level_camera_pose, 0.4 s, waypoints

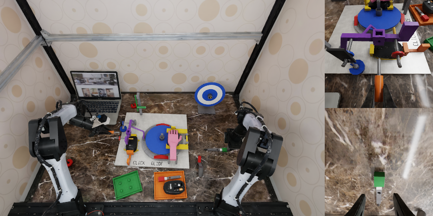R 347 822 436, -15 99 -1, 0 -1 -100, 44. L -285 783 497, 79 62 -1, -4 4 -100, 12. Camera 879, 0 76 65, 100 0 0
R587706359485599499500499400044 L429696374579562499496504400012

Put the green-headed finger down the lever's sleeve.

R586711359484599500501500400044 L429696374579562500497504400000
